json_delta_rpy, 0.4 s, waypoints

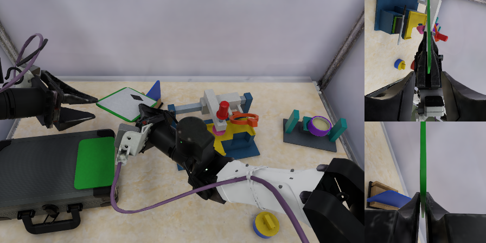R 408 92 243, 64 76 3, 36 -34 87, 4. L 370 196 297, 55 -68 -49, 37 -33 87, 35. Camera 8 5 719, 61 -2 -79, -1 -100 2

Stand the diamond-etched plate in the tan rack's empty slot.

{"right": {"position": {"x": -0.1, "y": 0.0, "z": -0.3}, "grip": 0.00}, "left": {"position": {"x": 24.5, "y": -27.0, "z": -20.4}, "rotation": {"roll": -0.2, "pitch": 0.4, "yaw": 0.8}, "grip": 0.39}}
